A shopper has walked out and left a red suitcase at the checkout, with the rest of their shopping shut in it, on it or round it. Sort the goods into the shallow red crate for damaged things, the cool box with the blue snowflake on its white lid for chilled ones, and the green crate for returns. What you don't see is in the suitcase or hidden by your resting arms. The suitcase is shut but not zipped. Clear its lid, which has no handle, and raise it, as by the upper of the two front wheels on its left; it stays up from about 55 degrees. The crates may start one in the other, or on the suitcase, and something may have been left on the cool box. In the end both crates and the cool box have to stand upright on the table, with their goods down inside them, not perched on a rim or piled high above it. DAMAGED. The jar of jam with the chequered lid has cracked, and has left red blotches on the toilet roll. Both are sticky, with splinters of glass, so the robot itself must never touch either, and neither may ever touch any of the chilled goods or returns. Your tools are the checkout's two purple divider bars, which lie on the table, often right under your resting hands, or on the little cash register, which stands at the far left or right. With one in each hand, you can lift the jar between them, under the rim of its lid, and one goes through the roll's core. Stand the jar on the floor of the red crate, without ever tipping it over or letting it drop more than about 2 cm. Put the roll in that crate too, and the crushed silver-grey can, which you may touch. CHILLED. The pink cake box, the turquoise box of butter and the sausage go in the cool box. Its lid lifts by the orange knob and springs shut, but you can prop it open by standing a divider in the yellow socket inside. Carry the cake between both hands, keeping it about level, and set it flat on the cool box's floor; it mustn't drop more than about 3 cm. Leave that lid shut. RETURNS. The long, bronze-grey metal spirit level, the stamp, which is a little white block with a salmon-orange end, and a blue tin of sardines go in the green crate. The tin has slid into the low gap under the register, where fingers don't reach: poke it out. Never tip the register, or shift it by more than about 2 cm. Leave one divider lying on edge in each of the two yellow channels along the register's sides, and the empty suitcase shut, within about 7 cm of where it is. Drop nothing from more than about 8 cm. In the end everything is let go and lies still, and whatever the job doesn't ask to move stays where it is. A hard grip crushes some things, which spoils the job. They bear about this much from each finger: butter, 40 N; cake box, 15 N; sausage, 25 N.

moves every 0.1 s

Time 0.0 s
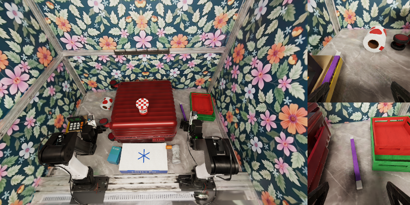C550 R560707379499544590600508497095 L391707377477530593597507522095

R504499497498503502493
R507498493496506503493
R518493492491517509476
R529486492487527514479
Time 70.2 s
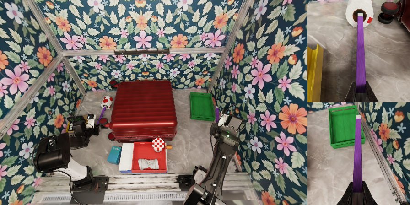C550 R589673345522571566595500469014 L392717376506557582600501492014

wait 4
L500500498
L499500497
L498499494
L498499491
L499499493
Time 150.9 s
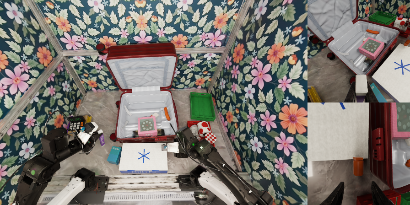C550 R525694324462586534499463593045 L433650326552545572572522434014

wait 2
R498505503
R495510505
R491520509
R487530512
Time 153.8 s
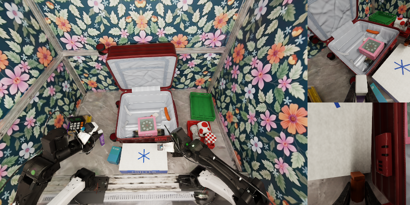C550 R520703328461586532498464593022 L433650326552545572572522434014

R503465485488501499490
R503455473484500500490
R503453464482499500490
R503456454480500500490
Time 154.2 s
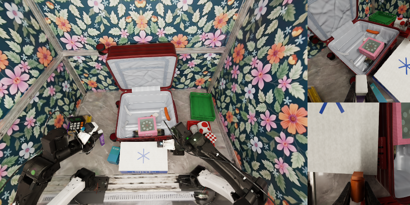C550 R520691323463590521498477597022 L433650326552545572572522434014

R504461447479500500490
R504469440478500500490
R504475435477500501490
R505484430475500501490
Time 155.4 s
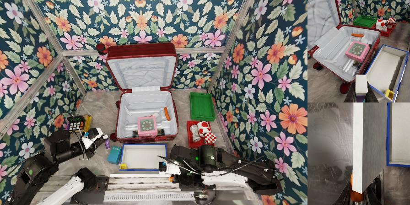C550 R520681281457587477499525597022 L442650319566545560557522421014

R507511493497499495490 L543496447500538499490
R507509498500498495490 L536495442500537499490
R507508499501498495490 L530494441500535499490
R507508500501498495490 L518499455500525498490
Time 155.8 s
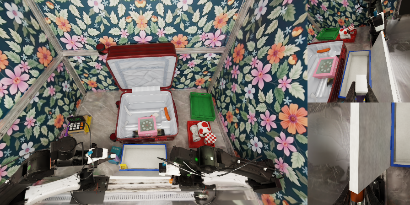C550 R520682279458587474499528596021 L457650295588546515506521403014

R507507500501498495490 L508505474500514498490
R507507500501498496490 L500514496
R507507500501498496490 L497522501
R506506500501498496490 L496521502
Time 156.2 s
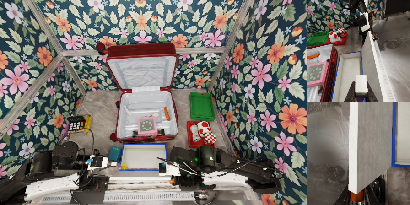C550 R520682279458587473498529596021 L458655290589546509499521402014

R506506500501499496490 L497517502
R506505501501499496490 L499514502
R506505501501499496490 L499513501
R506505501501499496490 L499510500
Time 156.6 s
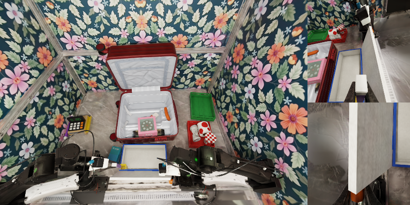C550 R520683279458587473498529596021 L457659291588546509500520402014

R506505501501499496490 L500507500
R506505501501499496490 L501503500
R506505501501499496490 L501502501
R506505501501499496490
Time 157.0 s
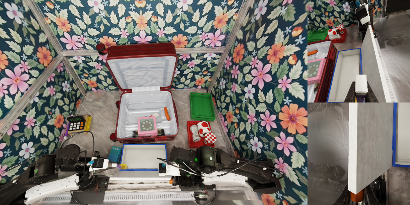C550 R520683279458587473498529596021 L456661291589545509500520402014

R506505501501499496490
R506505501501499496490
R506505501501499496490
R506505501501499496490
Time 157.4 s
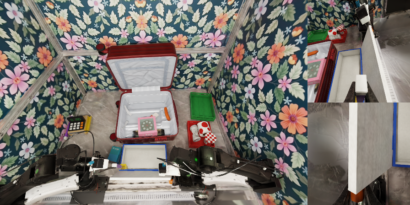C550 R520683279458587473498529596021 L456661291589545509499521402014

R506505501501499496490
R506505501501499496490
R506505501501499496490
R506505501501499496490
R506505501501499496490
R506505501501499496490 L501501500
R506505501501499496490 L503502499
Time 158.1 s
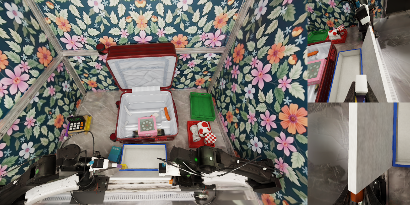C550 R520683279458587473498529596021 L457661291589544509499521402014

R506505501501499496490 L505503499
R506505501502499496490 L507504499501499500490
R506505501502499496490 L507503502
R506505501501499496490 L506503504500496500490
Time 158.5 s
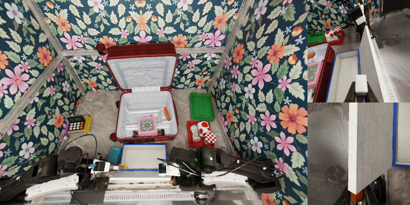C550 R520683279459587473498529596021 L458662289590544506496523403014

R506505501501499497490 L504500506500495500490
R506504501501499497490 L503500506500495501490
R506504501501499497490 L503500504499496501490
R506504502501499497490 L502501504499497501490
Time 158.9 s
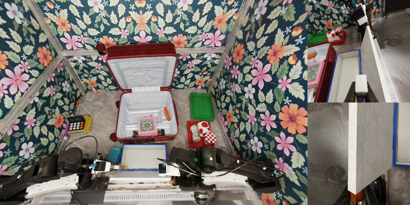C550 R520683279459587473498529596021 L459662290590544508498523403014

R506504502501499497490 L502501504499497501490
R506504501501499497490 L502501503
R506504501501499497490 L502501502
R505504501501499497490 L501500501
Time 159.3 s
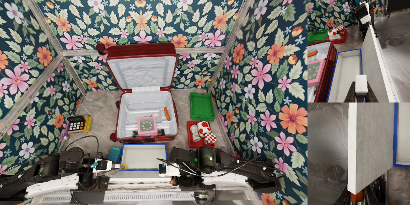C550 R520683279459587473497528596021 L459663291589545510500523403014

R505503501501499497490
R505503500
R504502500
R504501500
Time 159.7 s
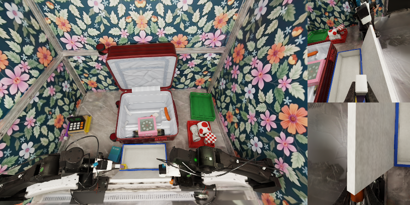C550 R520683279460588474496527596021 L459663291589545510500523403014

R503501500
R502501500
R502501500
R502501500
R502501500
R502501500
R502501500
R502501500
R502501500
hold
R502501500
R502501500
R502501500 L499500500
R502501500 L499501500
R502501500 L499504500
R502501500 L499507500
L499508500
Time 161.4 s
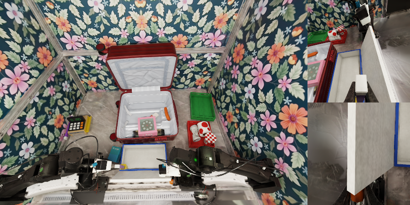C550 R520683279460588474496527596021 L459663290589544510500522403014

R502501500 L500512501
R502501500 L500514501
R502501500 L500513501
R502501500 L500513501
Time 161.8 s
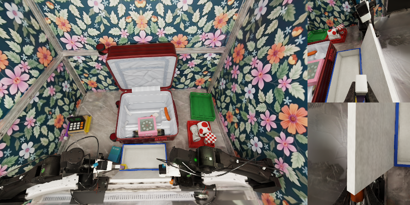C550 R520683279460588474496527596021 L459665291589544510500522402014

R502501500 L501513501
R502501500 L500513502
R502501500 L500513502
R502501500 L500513502
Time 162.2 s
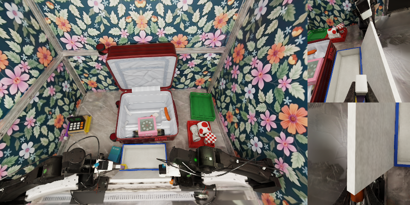C550 R520683279460588474496527596021 L459667291589544510500522402014

R502501500 L501512500
R502501500 L501512501
R502501500 L500510501
R502501500 L500508501
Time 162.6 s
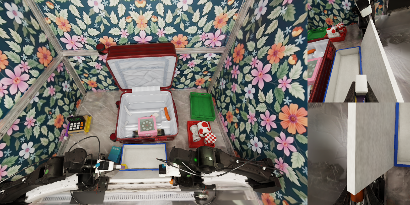C550 R520683279460588474496527596021 L459669291589544510500522402014

R502501500 L500507500
L500506500
R502501500 L500506500
L500506500
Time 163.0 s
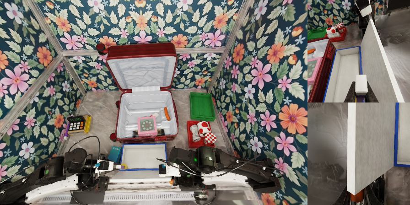C550 R520683279460588474496527596021 L459670292589544510500522402014

L501505500
R502501500 L501503500
R502501500
hold
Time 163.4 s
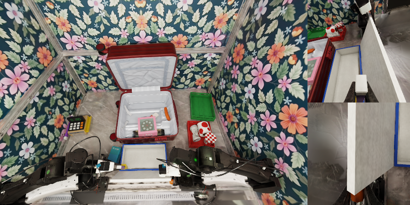C550 R520683279460588474496527596021 L459671292589545510499522403014

R502501500
R502501500
R502501500 L499500500499500498490
R502501500 L498501501
R502501500 L495502502499500496490
R502501500 L493503502499501495490
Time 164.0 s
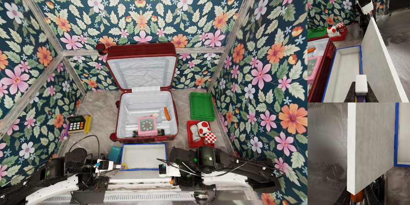C550 R520683279460588474496527596021 L458671293590542511502521402014

L492504501500502495490
R502501500 L492504500500503495490
L493504498502504497490
R502501500 L495504498502504498490
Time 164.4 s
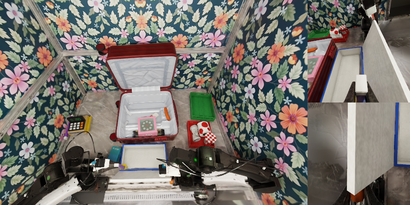C550 R520683279460588474496527596021 L456672294592537511504518402014

R502501500 L497504497503504500514
R502501500 L499503497502503501513
R502501500 L499503497502502501511
R502501500 L499504497
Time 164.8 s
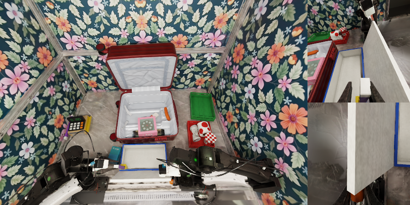C550 R520683279460588474496527596021 L455672294593535510503521402025

R502501500 L498505498
R502501500 L499505498
R502501500 L497499497
R502501500 L496495496498500502500
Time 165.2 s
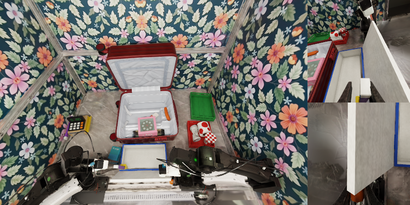C550 R520683279460588474496527596021 L455672294593535510502522402025

R501498504501501499490 L492480495
R501496509503501499490 L490464493
R500492517506501499490 L495459509497497510500
R499489524508501499490 L502464526494494520500
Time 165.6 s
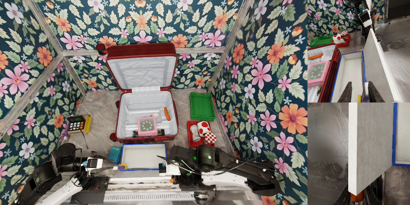C550 R521682281461589475496526597022 L453659294592537512503523403025

R500489525509502499490 L513482551492492531494
R500492523508502499490 L518498565492491538494
R500496516506502499490 L517515572494492540492
R500498511505502499490 L514524572496493540495
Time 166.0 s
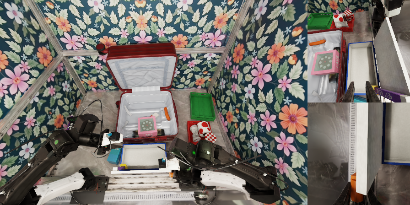C550 R521680286461590479496521598021 L463656315573567511502514401017

R500499508504502499523 L509533568496495534494
R500499507504502499523 L506538566497496528500
R498495506503502502517 L503542563497496517495
R490486503502503509500 L505543562497497508500
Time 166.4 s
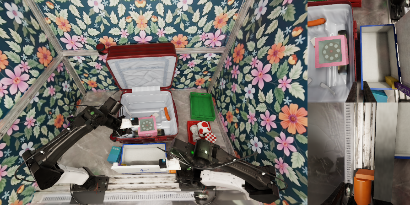C550 R524682287469593482497518598044 L468670337553585507503507400009

R488476502501503515500 L502546561497496500500
R487468501501502519500 L503547562498496493500
R486460500500502521500 L499549557498497489500
R485456497500500522500 L496550553498498487500
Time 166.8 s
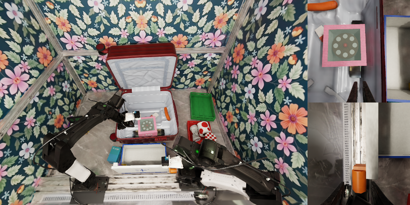C550 R524678289461591486498515599044 L466687357554583508510503401009

R484450498499500520500 L497538540499499488491
R484446500499501519500 L498526528500500489491
R477449527500506520478 L502510514500501492500
R470458552501510520478 L504502505500502494500
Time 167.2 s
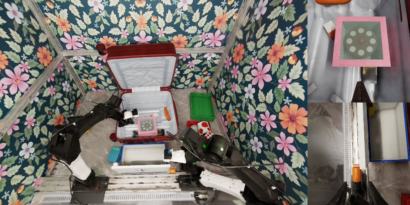C550 R522666295451587491505513599029 L464695366561578511512504401000

R465473564502506517484 L503502500498501497500
R460480561505496516500 L501504497496501498500
R456486563509490517494 L500505496495500499500
R456488571512490517500 L499505495495500499500
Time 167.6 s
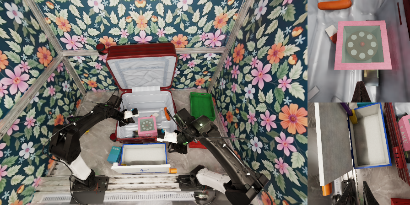C550 R515668314450586488508518598016 L465695367563577511511505401000

R461495578513491517494 L499505495495500500500
R464500581514491516500 L499504496496500500500
R470505580515492516495 L498503497497500501500
R474508579515492516500 L498502498
